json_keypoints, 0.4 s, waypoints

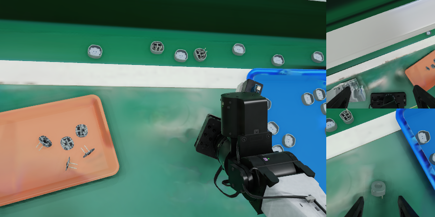R 285 -226 47, 55 -5 -84, -6 -100 2, 53. L 189 353 302, 47 -1 -88, 0 -100 1, 94. Camera 0 1 705, 40 -15 -90, 25 -93 26
{"right": {"points": [219.2, -219.2, 147.6, 287.1, -189.3, 46.5, 282.7, -261.8, 48.2]}, "left": {"points": [132.8, 354.1, 408.0, 189.0, 296.2, 302.4, 189.3, 410.6, 301.7]}}

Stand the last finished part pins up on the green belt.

{"right": {"points": [219.0, -219.1, 147.5, 288.4, -186.8, 48.2, 284.3, -259.8, 48.5]}, "left": {"points": [132.7, 354.1, 408.1, 189.0, 296.0, 302.5, 189.3, 410.6, 301.9]}}
